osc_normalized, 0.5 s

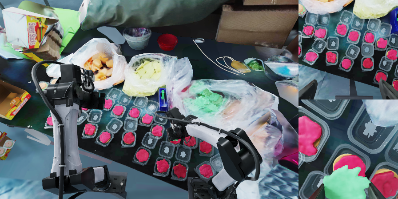R 261 -81 78, 22 6 -97, 34 -94 2, 58. L 268 301 362, 47 -1 -88, -1 -100 0, 92. Camera -109 37 975, 55 4 -83, 7 -100 0

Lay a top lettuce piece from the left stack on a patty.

[0.002, -0.001, -0.005, 0.001, 0.005, 0.004, -0.22, 0.000, 0.000, 0.000, 0.000, 0.000, 0.000, -1.00]
